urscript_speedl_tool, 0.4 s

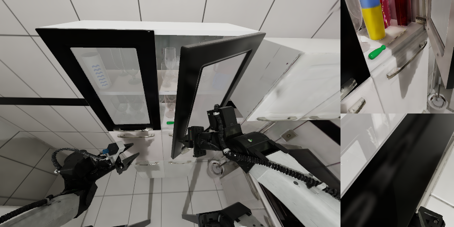R 54 381 216, -65 65 38, 4 53 -85, 0. L -156 449 205, 75 17 65, 64 11 -76, 51. Camera 582, 1 72 70, 100 -2 0

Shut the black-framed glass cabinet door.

speedl(in_tool([0.008, -0.078, 0.141, 0.18, 0.31, -0.04]), a=5) # right
rq_move(255) # right
speedl(in_tool([0.000, 0.000, 0.000, 0.00, 0.00, 0.00]), a=5) # left
rq_move(115) # left
